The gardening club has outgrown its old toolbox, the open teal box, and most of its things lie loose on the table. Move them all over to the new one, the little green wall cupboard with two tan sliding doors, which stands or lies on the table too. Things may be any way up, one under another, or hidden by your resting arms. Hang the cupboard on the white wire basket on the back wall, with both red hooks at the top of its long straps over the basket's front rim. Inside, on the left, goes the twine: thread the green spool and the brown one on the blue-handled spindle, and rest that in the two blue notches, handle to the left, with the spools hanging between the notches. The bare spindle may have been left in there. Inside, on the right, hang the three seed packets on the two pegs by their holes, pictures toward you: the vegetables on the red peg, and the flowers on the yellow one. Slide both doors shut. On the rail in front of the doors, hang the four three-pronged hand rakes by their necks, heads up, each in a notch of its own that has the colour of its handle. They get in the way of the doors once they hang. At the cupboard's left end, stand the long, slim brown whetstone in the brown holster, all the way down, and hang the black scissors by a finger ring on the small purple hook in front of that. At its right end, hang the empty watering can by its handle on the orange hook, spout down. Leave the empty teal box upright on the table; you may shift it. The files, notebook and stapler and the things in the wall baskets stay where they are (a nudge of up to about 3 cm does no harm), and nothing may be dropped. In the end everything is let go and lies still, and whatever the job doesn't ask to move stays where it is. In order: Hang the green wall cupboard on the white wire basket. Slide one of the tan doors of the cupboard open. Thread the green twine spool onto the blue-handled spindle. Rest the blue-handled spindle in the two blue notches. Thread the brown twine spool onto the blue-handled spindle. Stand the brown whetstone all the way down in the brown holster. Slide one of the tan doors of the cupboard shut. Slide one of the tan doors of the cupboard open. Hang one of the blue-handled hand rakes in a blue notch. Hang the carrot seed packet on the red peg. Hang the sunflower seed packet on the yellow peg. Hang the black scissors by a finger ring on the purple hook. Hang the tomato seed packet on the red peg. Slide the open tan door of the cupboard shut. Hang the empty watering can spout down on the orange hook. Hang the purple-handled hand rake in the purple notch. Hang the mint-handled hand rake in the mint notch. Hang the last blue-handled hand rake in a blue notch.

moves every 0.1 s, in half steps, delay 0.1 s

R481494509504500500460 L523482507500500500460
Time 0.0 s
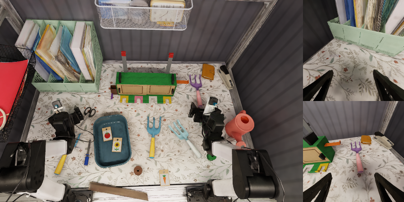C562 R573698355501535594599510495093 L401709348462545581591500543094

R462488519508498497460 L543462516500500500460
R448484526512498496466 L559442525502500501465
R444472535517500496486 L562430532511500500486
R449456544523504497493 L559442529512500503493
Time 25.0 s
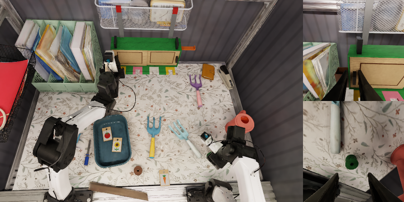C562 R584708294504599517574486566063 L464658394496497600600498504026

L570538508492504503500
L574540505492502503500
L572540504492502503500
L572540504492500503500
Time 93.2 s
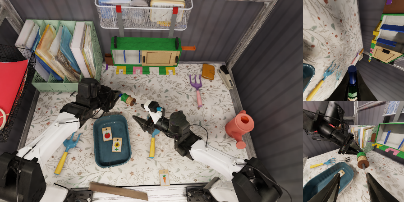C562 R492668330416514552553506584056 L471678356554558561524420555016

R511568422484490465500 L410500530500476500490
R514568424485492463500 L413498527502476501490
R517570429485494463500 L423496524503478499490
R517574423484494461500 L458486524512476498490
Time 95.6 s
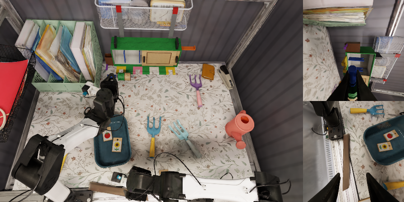C562 R484693262442581509519503598056 L462667374496510599502401510016

R526534470496500472500 L503440525534472506490
R531532478497500475500 L501444529533474505490
R528530479497500475500 L504448532528476505490
R528528486498500478500 L504462528521482502490
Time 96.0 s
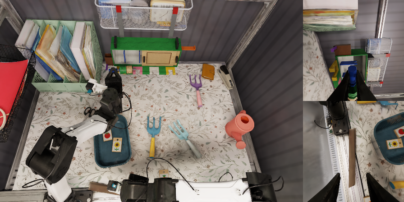C562 R484695255448585505517504599056 L464661379486496599506400497016

R528524494499502482500 L499470523514488502490
R529522499501502483500 L500476522511492500490
R527520498500502485500 L500482520506494500490
R525520497500502485500 L502488520504494500490
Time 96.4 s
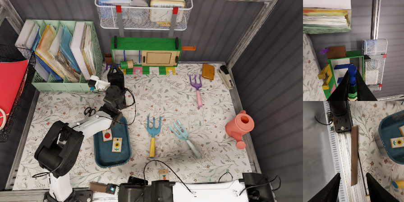C562 R484696253451587504516504599056 L465658382481490598507401491016

R526520500500502485500 L502492522504496500490
R526520500500500485500 L503496523
R525520502502500486500 L501500518
R525518502501500487500 L502500512
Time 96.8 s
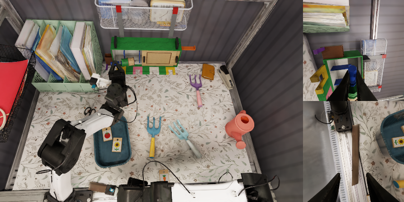C562 R484696252452588504516505599056 L466657385480488597506401489016

R525518502501502487500 L501498509
R526518504501502487500 L499498508
R526518504501502487500 L499498508
R526518506501502487500 L499500508
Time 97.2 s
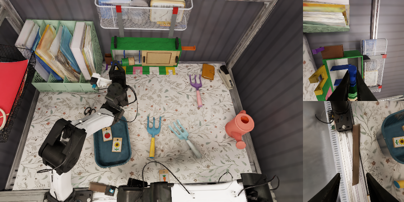C562 R484697252453588503516505599056 L466657385480488597506401489016

R524516506500502489500 L500500506
R517512505501502492500 L498502504
R513510505500502494500
R508508506
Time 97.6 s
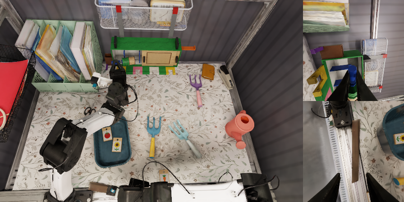C562 R486698252456590504516504599056 L466657386480488597507401489016

R505506504
R503504503
R502504501
R502504501
R502504501
R502504501
hold
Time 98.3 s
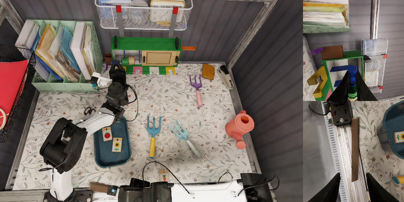C562 R487698252458590504516504599056 L466657386479488597507401489016

hold
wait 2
L503496508
L505492513503498499490
L508494518503498497490
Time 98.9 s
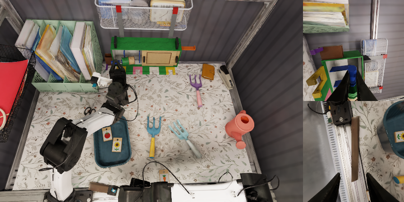C562 R487699252458591504517504599056 L466657386479487597507401489016

L507500520
L507504520
L505504519503500499490
L505504519
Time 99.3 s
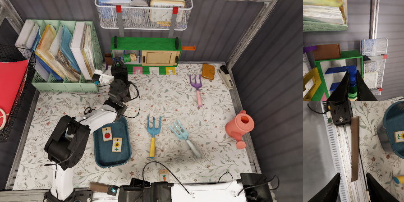C562 R487699252458591504517504599056 L468656390478485596506401486016

L505504519
L506496518503500499490
L506490516505500498490
L507486514
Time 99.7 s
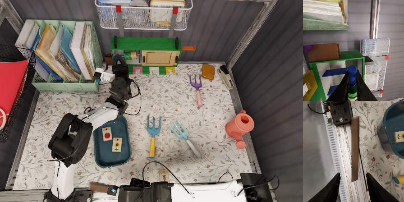C562 R487699252458591504517504599056 L468656392477484596505401485016

L506486511503500497490
L504488510503500497490
L506492511
L505498513503500499490
